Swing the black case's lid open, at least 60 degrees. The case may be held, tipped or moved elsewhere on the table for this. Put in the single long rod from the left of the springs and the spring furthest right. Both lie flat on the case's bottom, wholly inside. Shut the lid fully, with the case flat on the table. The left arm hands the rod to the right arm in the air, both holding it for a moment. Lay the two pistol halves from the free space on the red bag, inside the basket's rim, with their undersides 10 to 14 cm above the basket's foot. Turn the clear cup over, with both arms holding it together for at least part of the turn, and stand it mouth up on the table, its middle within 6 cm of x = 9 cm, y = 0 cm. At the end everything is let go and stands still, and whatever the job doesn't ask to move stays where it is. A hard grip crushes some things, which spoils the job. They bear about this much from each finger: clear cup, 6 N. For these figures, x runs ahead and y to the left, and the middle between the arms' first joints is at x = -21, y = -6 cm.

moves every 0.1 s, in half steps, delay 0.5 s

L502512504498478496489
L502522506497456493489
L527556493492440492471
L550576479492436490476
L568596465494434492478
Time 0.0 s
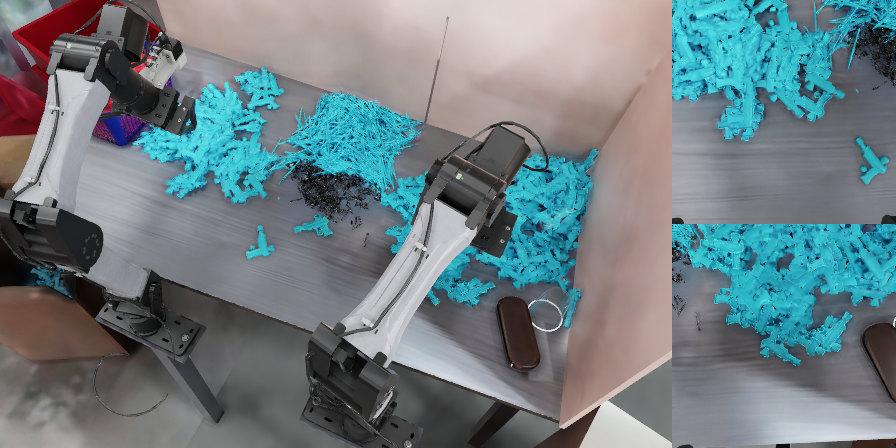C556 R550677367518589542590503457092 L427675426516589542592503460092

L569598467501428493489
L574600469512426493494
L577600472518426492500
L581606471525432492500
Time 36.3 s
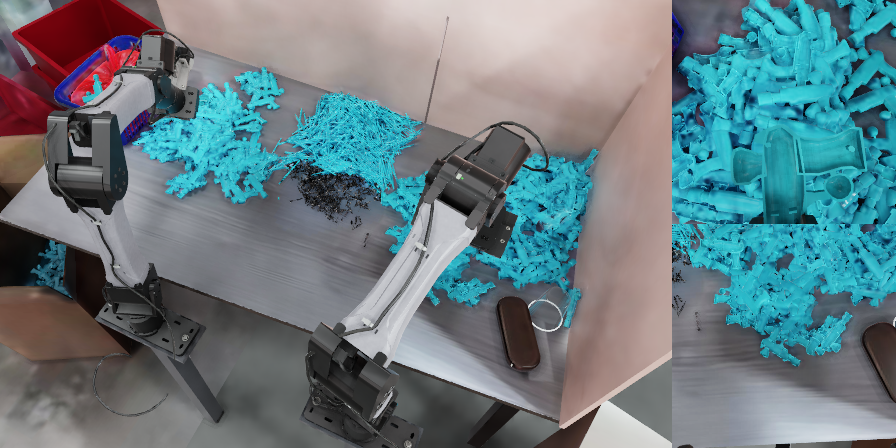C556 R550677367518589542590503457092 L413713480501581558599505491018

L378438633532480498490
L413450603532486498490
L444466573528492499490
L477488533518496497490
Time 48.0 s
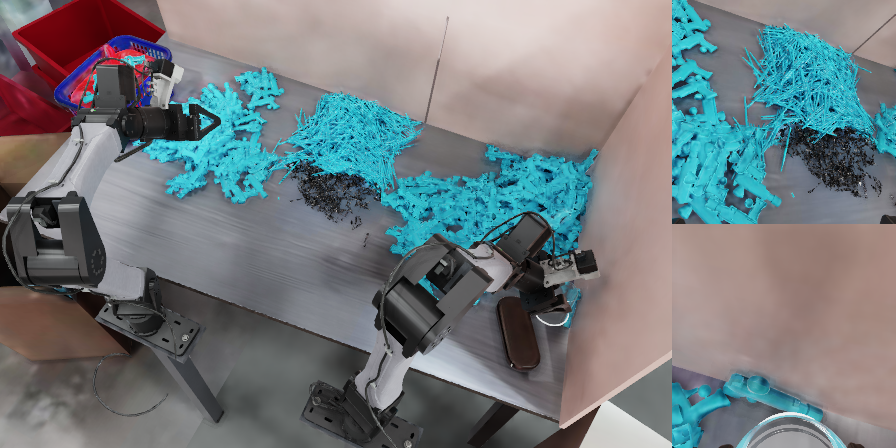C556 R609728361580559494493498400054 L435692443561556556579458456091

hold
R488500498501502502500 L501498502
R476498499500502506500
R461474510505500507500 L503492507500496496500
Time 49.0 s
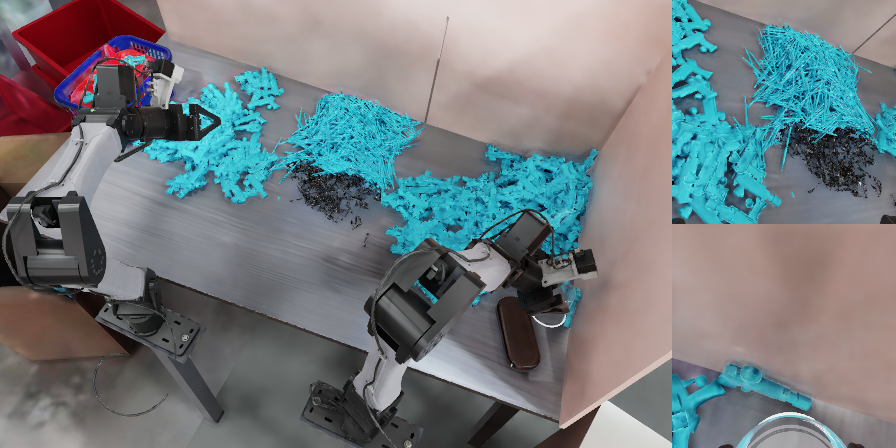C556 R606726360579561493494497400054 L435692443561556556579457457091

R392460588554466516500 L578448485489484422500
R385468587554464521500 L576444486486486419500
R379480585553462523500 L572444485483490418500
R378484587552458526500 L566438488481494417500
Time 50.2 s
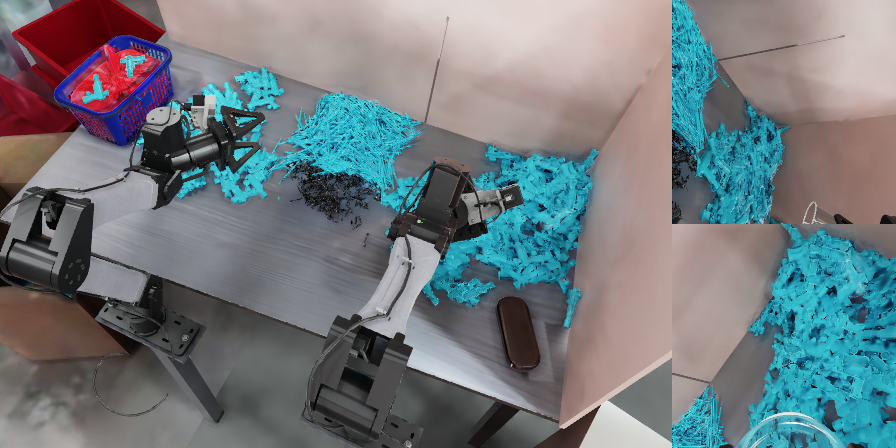C556 R563694394559550563530559425054 L464692436587512548519402491091

R370492593534450536500 L544482486484500468500
R370504593528452536500 L530480490492496475500
R369502591525452535500 L520476496496494480500
R382496581523458529500 L506476504498490486500
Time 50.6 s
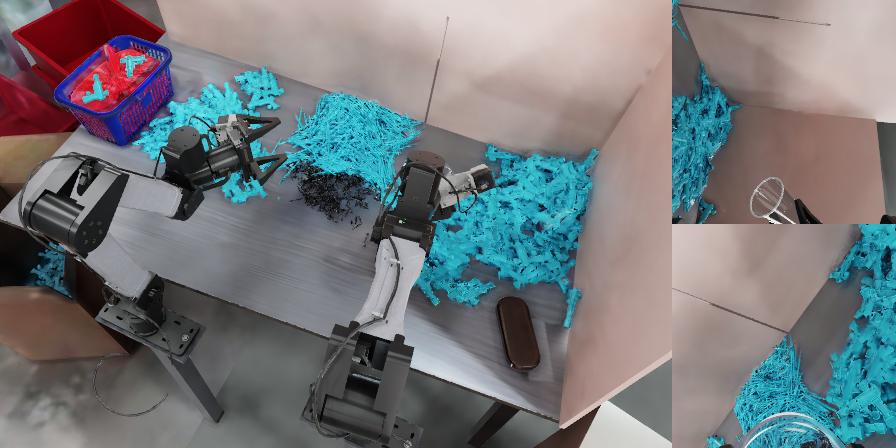C556 R545689406537541584535577447054 L474696433591498541493401511091

R396486573523464525500 L498478512499488487500
R421476559521472519500 L495480513500488489500
R438474549520478516500 L495480513501488491500
R458478535516484513500 L494482511501490491500
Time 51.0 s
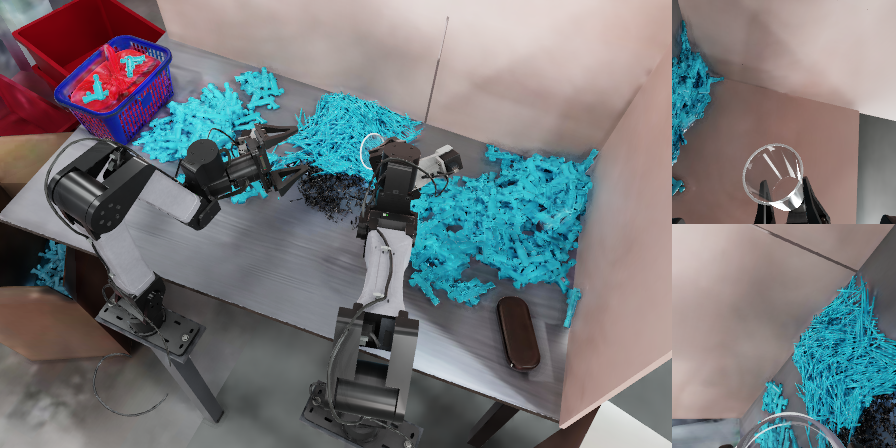C556 R525690420509533594532588466054 L484697428593491535483404521091

R470482526513488510500 L494484511501490491500
R475488519510490509500 L496486510501492493500
R475488519509490507500 L497490508500494496500
R477490518509490507500 L498496505
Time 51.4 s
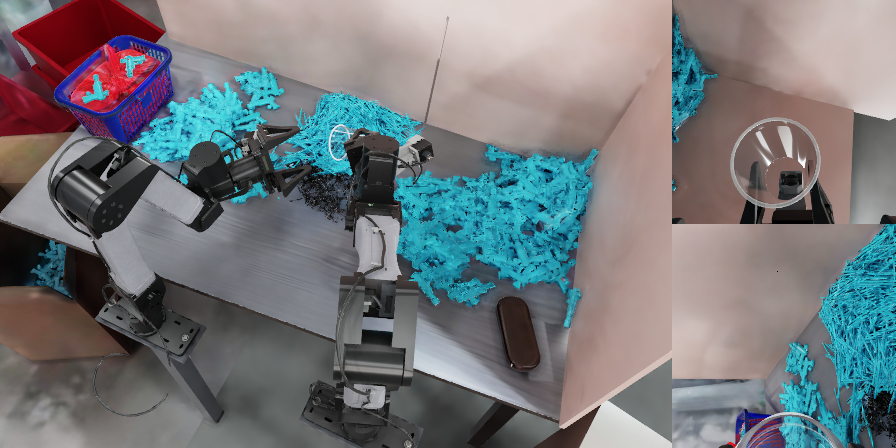C556 R514691427494529595528592473054 L484696428593490535481404522091

R477490518509490507500
R480492515509492505500
R487490510508494503500
R493488505505496502500
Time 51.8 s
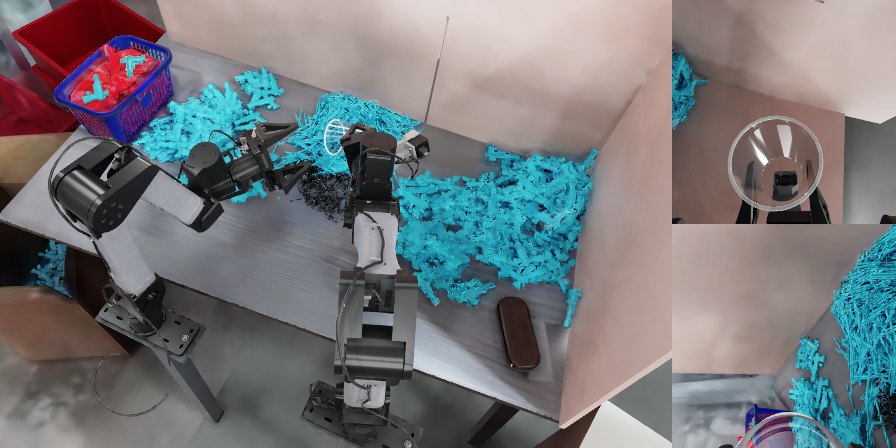C556 R513690428493528596527593475054 L484695429591487538478405521091

R499492503
hold
R502504499
R504506498
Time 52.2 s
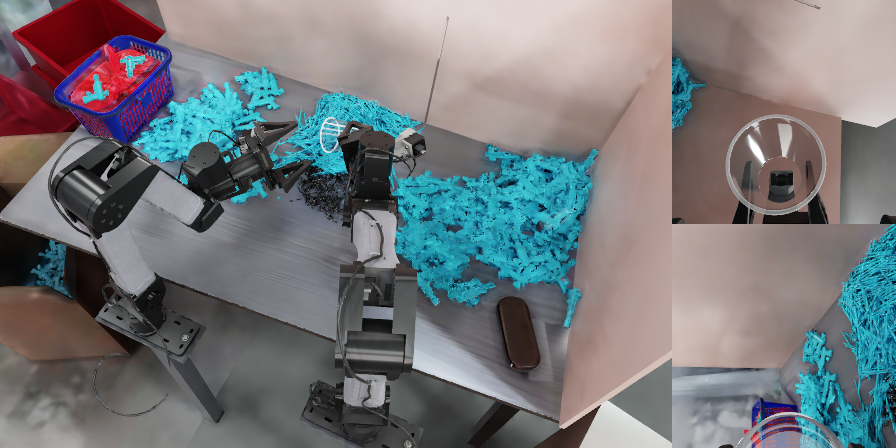C556 R511690430489526596525594478054 L483695430591487540477405521091

R504506498
R504506498
R504506498
R504506498
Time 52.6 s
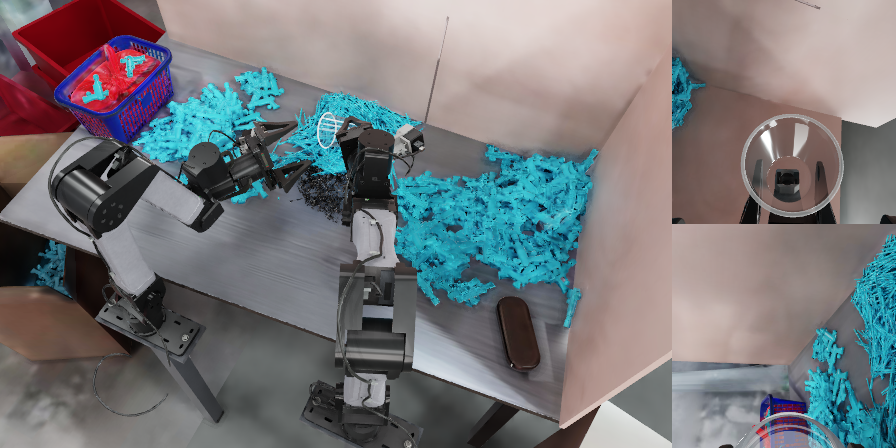C556 R510688431487523597525595481054 L483695430591487540477405521091

R502506499
R502506499
R502506499
R502506499
R502506499
R502506499
R502504499
R502504499
L503502503
R500502500 L507502506498498501500
L516496506
R500500500 L525492507
L531494511
R501496502 L532498519497496503500
R503494501 L534504525497494503500
R503494501 L538512528495494504500
R501494502 L538516528496494506500
R501494502 L537514526496494506500
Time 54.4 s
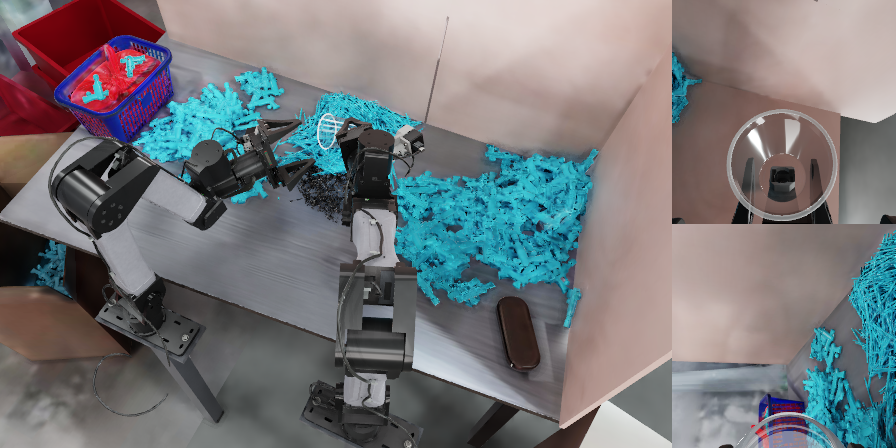C556 R510689431487524596525595480054 L487692430591485538476405520091

R501496502 L534510525498494505500
L531508522500494504500
L524512520500494504500
L518514516500494504500
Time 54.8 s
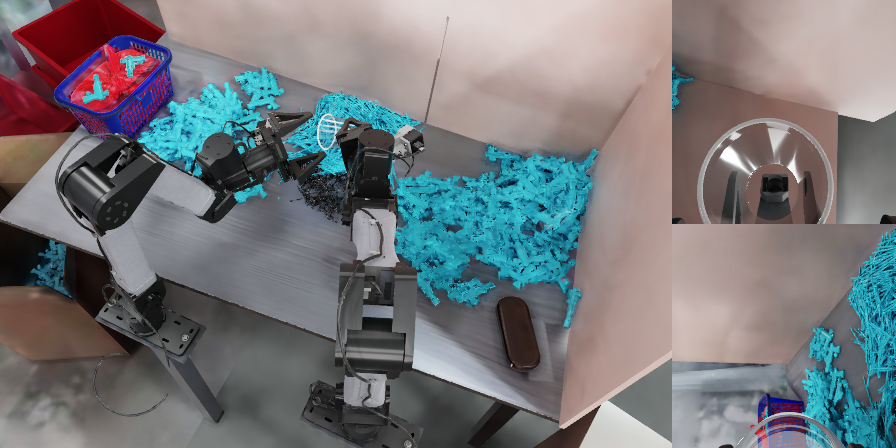C556 R510689431487524596525595480054 L492690432591484537476405520091

L510516513498494505500
L506516510498494505500
L505514511500496504500
L504514509500496504500
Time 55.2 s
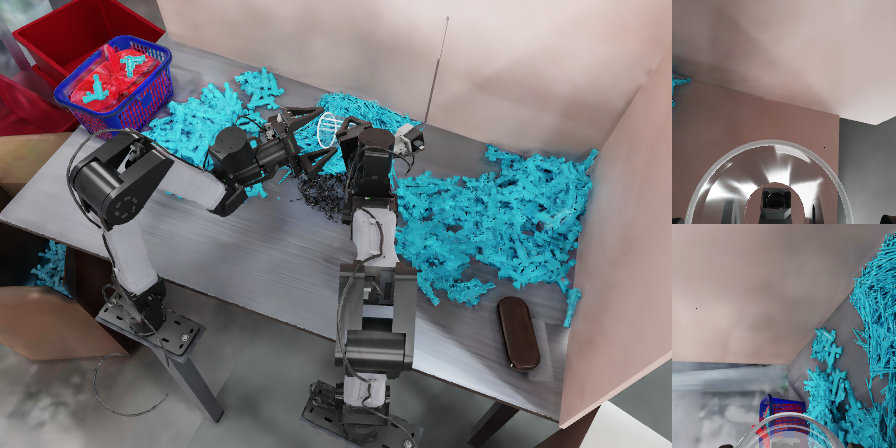C556 R510688431487523596525595480054 L497689434592484537475405520091

L506512508500496504500
L504514509500496504500
L503512507
L502510506
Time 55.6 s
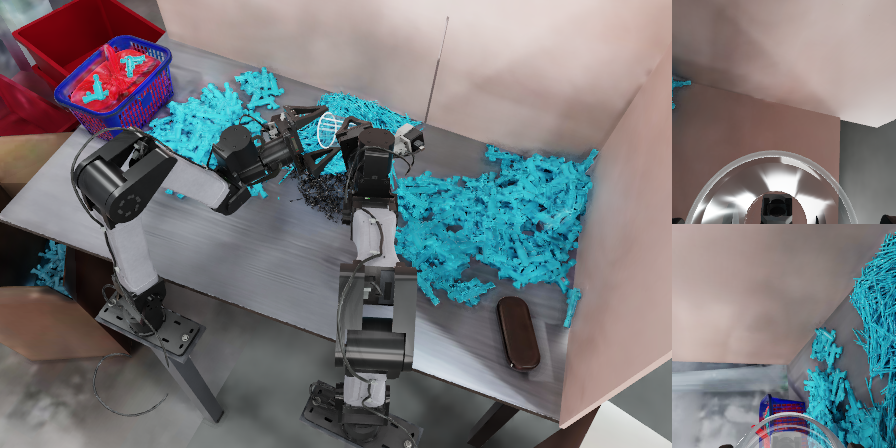C556 R510688431487524596525595480054 L498689435591485538475405521091

L501504502
hold
hold
hold
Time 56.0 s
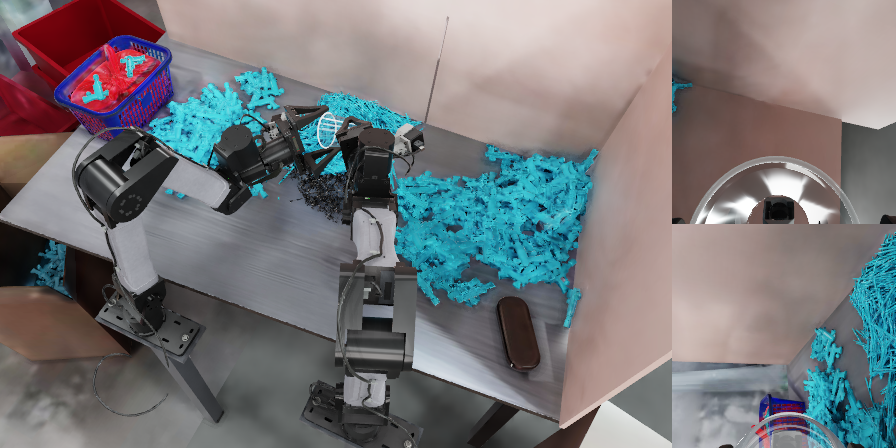C556 R510688431487524596525595480054 L498690435591485538476405521091

L500500500500500500474
L500500500500500500474
L500500500500500500486
hold
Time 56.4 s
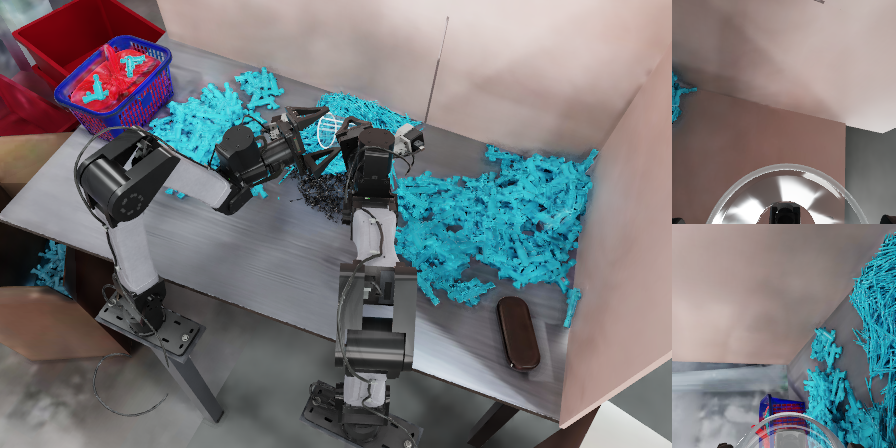C556 R510688431487524596525595480054 L499691436591487539477405521091

R499490503503500503500 L502512499498502505500
R497480503509500505500 L504522498498502510500
R497478503512500512500 L504526498501502519500
R497474503517500519500 L502528499504502526500
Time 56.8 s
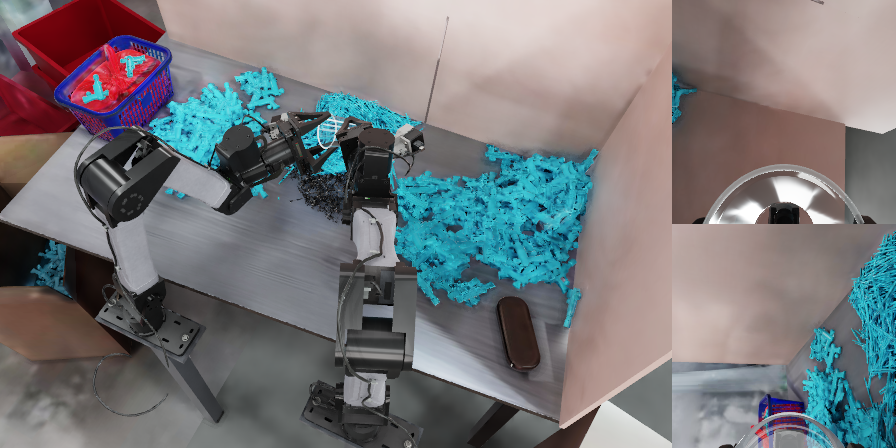C556 R510689431487524596525595480054 L498691436591487540477405520066

R497470503522498528500 L498526496506502534500
R496464500529496533500 L493524494507502538500
R493458499535494537500 L492518490509504542500
R492454497538494540500 L492516490509506544500
R492456497539494542500 L492516490510506546500
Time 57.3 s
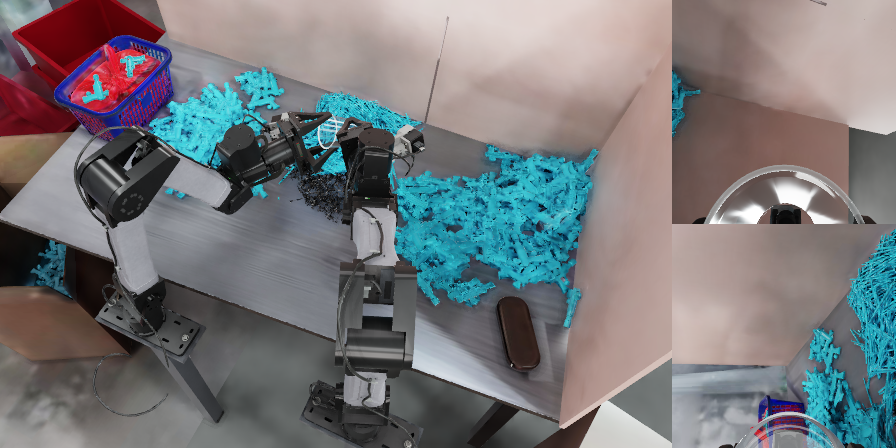C556 R510689431488524596523595479054 L499692437591489540479404519066

R491456495539494542500 L488516488510506546500
R492458492539494542500 L489514485510506546500
R494460490537494543500 L489510485512506545500
R494462490537494541500 L489506485511506543500
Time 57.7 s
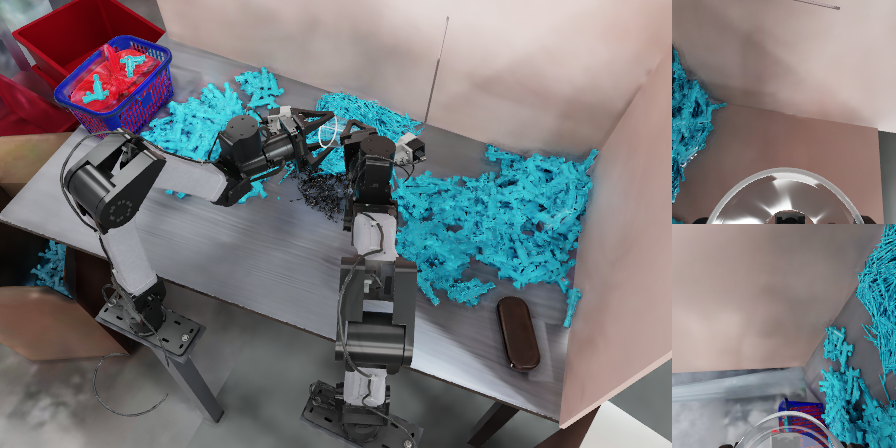C556 R511691431487518597511598483054 L499691438591500541494401513066

R495464487536494539500 L490504482511506541500
R495470487532494536500 L492502480511506537500
R494474485529496533500 L493498479510504535500
R492484486522496528500 L496490480509504527500
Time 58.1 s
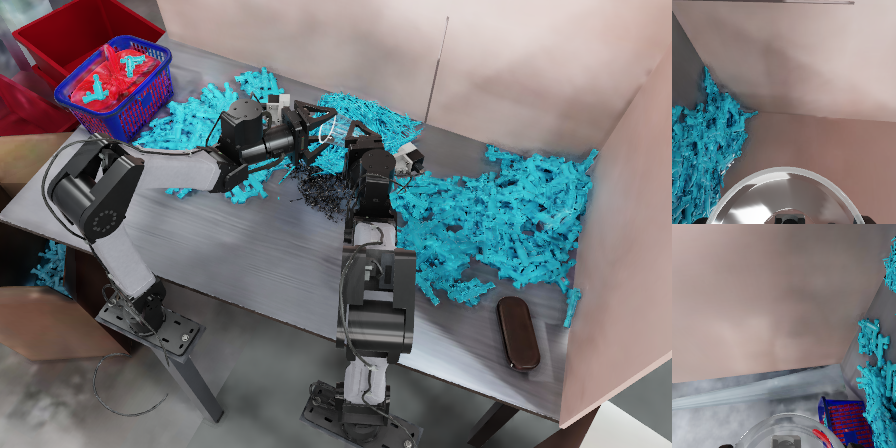C556 R511692432486506599492599493054 L499690438590513542512401505066

R493492488518496523500 L499480481508506518500
R493492488513498516500 L497482482505506511500
R493490488511498511500 L496486480502504506500
R492490486508498508500 L494486481
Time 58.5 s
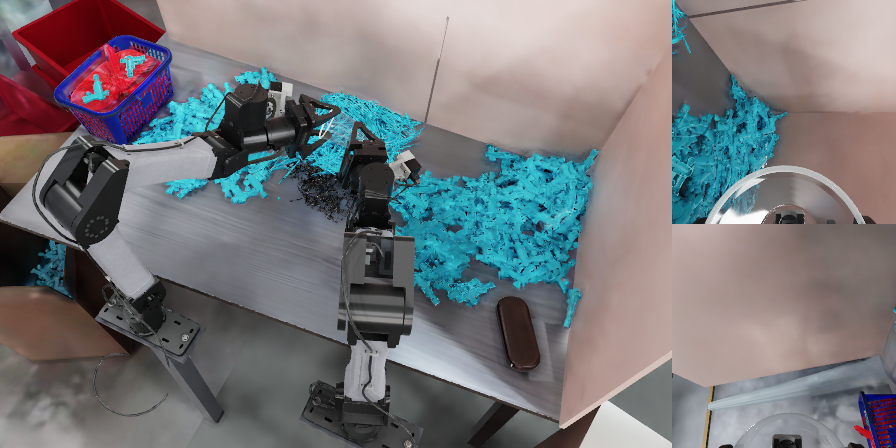C556 R511693433486494599475597502054 L499688438587525542529404497066

R492490486509498505500 L495486483
R492492486509498505500 L495486483
R492490486509498505500 L495488483
R492490490506498504500 L496488484
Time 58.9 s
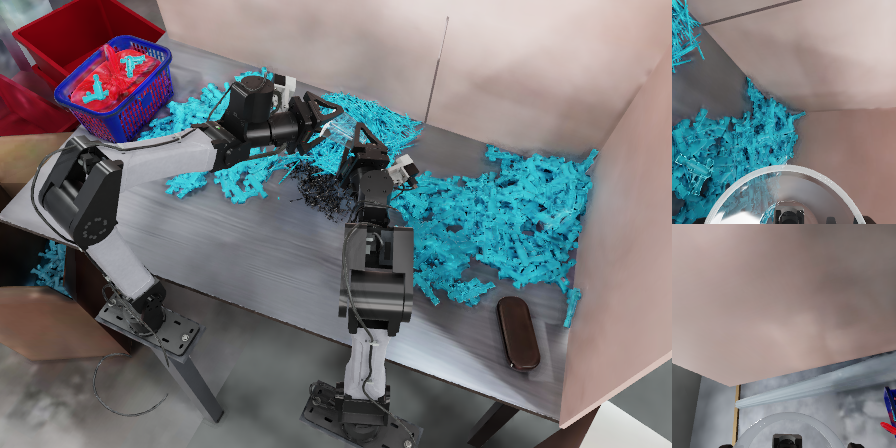C556 R511693433487488598466594507054 L500687438585532542538408493066

R493492494 L496490491
R497498497 L498496496
hold
R499504498
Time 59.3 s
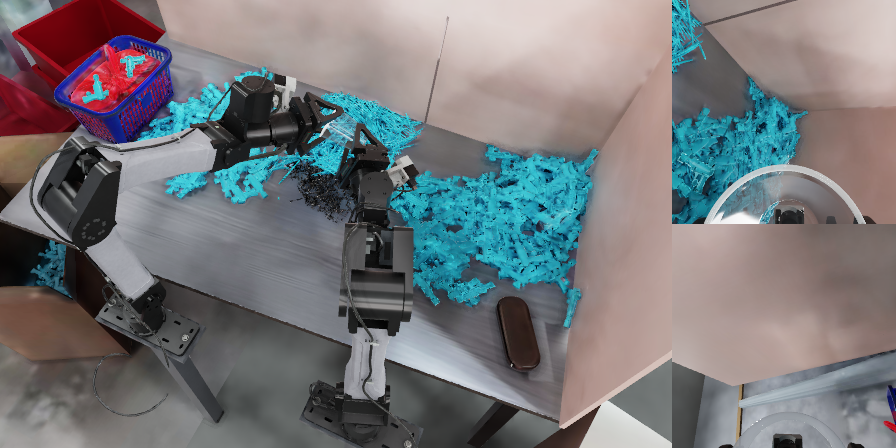C556 R511693432486487598465593508054 L500686437584533542539408493066

hold
R500502500500500500534
R500500500500498500534
R500500494500498500518
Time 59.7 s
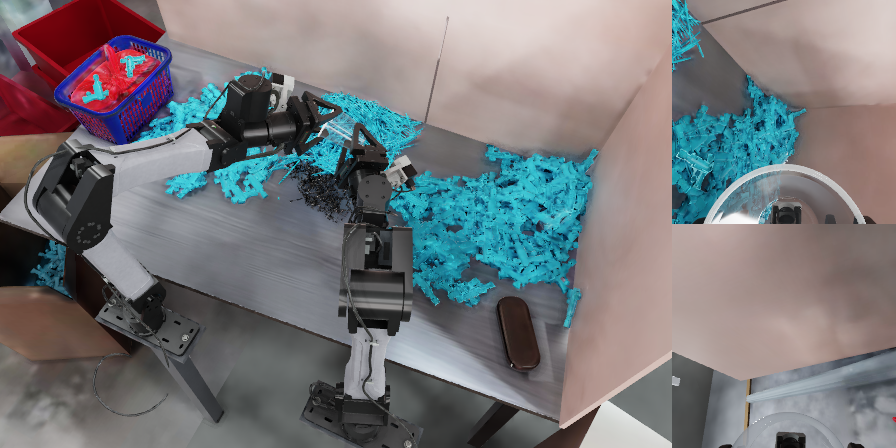C556 R510691431486484598463593510054 L499685436585533542539408492066

R502502490
R505502476501500497500
R505496465
R510510450498500494500 L502500499
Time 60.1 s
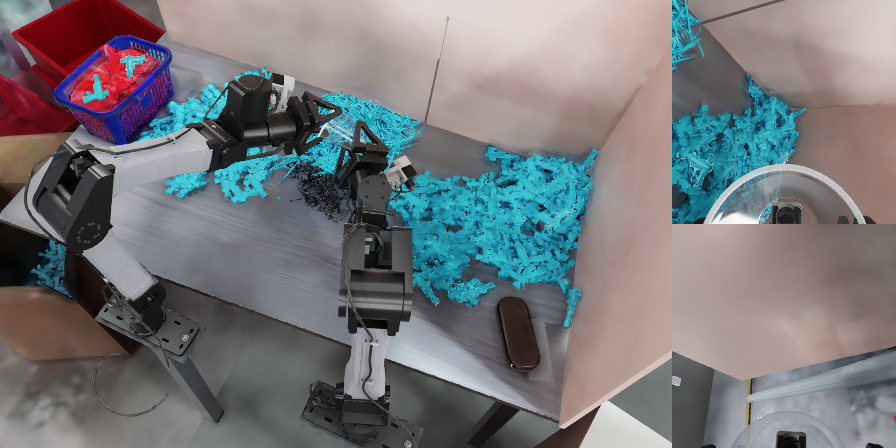C556 R510691431486483598463592511079 L499685436585533542540408492066

R515516442492502492500 L501502497
R523538436477506481500 L499504498503504501500
R537564437462512470500 L497506497504504505500
R546558438450516453500 L479510502512504512500
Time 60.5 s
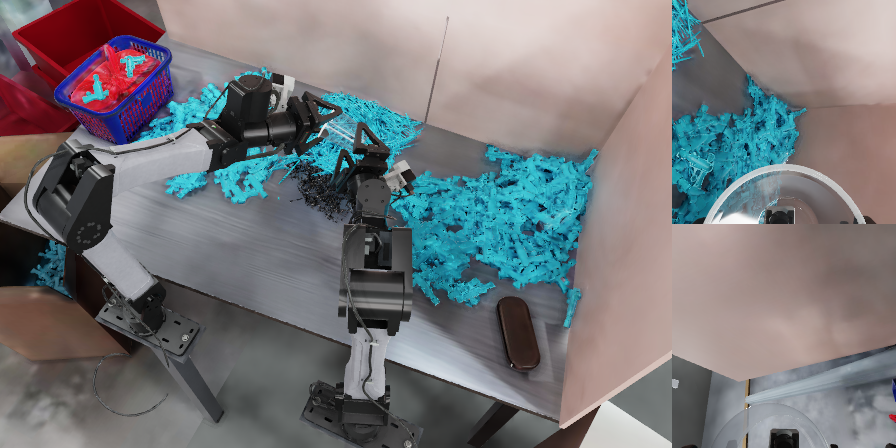C556 R510695429486487598463592507088 L499685436585533542540408492066

R549552436443518441500 L463512509519502520500
R552538437439516430500 L447528498529504533500
R554540437432516424500 L435542490535504544500
R558538441427514422500 L435562473540508555500
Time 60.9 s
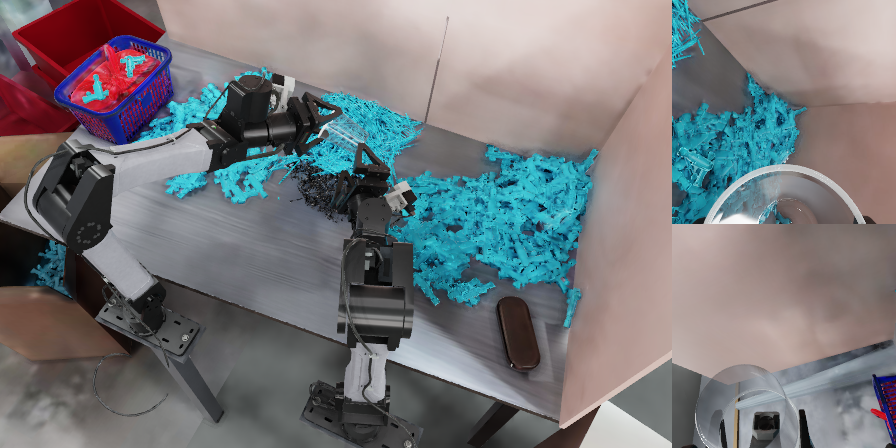C556 R511699420487493599465594502088 L499685435585533541540408492066

R559528443426510420500 L437576468542508560500
R559526439424502421500 L438586465545508566500
R559524432420498423500 L439588463545510568500
R557522429419492425500 L440584464545512568500
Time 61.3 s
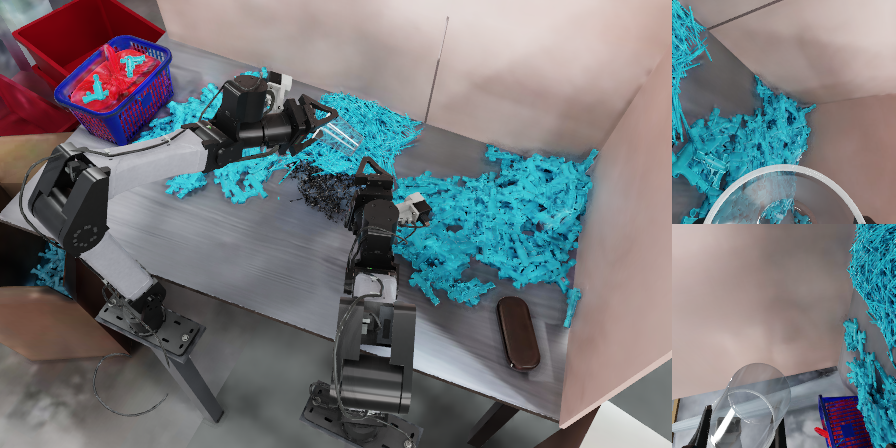C556 R515700411495513599489598486088 L496686434584535542546413482066

R557516424420488427500 L437580468545514568500
R555516423417482431500 L441574473547514565500
R555520423413478432500 L443570472546514563500
R554522428413476437500 L450572473543514558500
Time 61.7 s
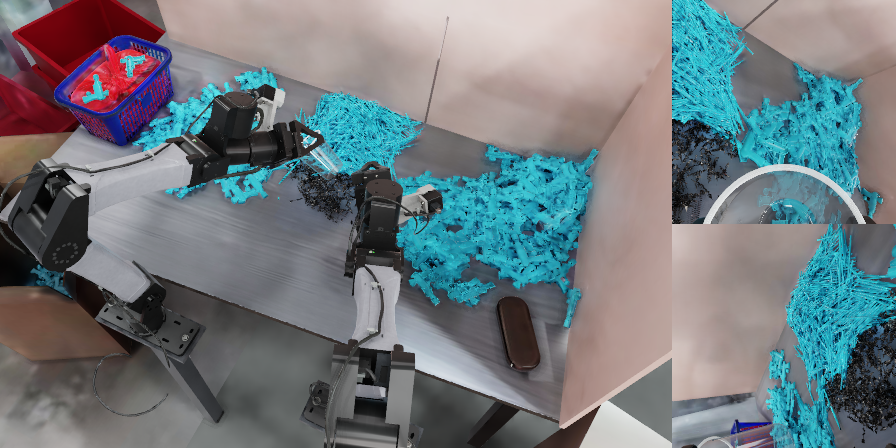C556 R521699406508539592522589460088 L489695427577546544562431463066

R554518428412474439500 L455572475540514555500
R551510435422476448500 L465578478533512547500
R547502446431476453500 L473578481529510540500
R539500453445482467500 L476572490523506529500
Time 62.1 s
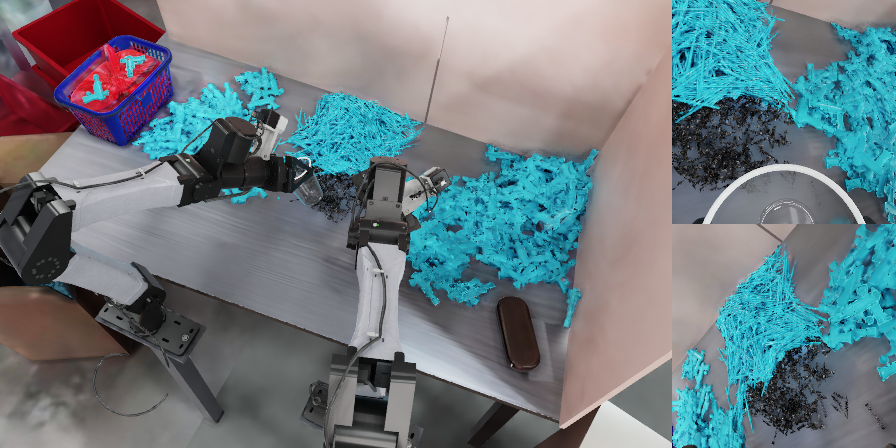C556 R526696400519560577550562439088 L483705419568556547572460444066

R531498461457488475500 L483564501517502521500
R524500464467492483500 L487552510512496514500
R518502466476496488500 L488550512509496511500
R516500470481498491500 L488538512506494510500
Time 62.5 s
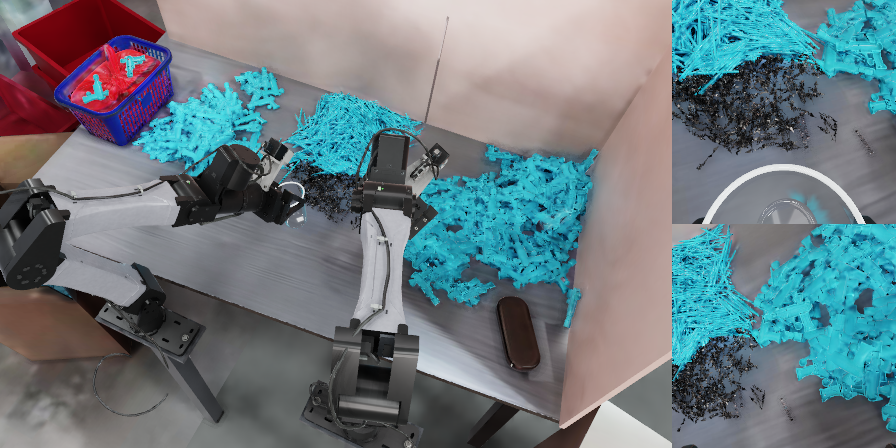C556 R532697396530576558570524433088 L479717412559564549571486431066

R514498472484500494500 L488528514506494508500
R515498474484500494500 L491516515508494508500
R512500478488502496500 L490514513506494508500
R509504481490502498500 L488516512506494508500
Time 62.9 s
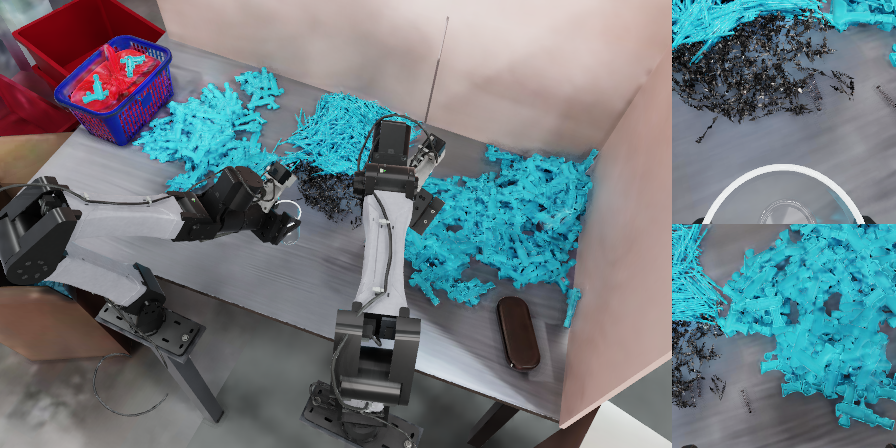C556 R534696395534580549576507435088 L477728409556567549569496428066

R505506487493502499500 L488516512504494509500
R501504493 L489516511504494509500
L488516512504494509500
L489514509503496507500
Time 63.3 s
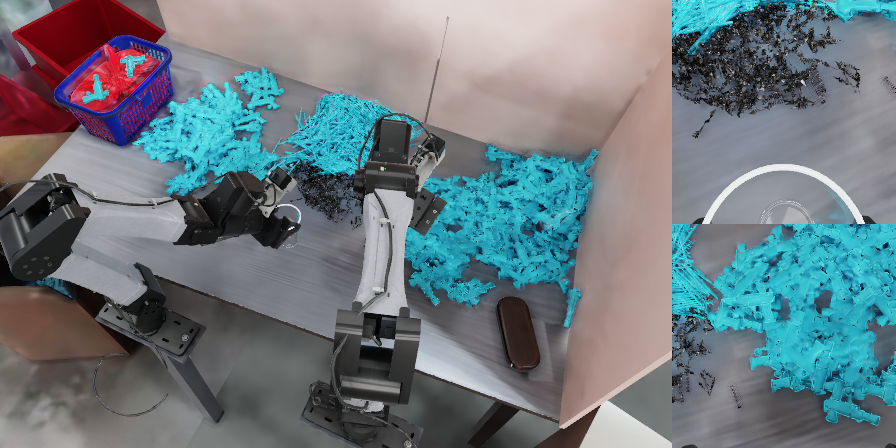C556 R535696393536581546577503436088 L476730409555567549569497428066

L492506508504498505500
L495504504
L497502503
hold
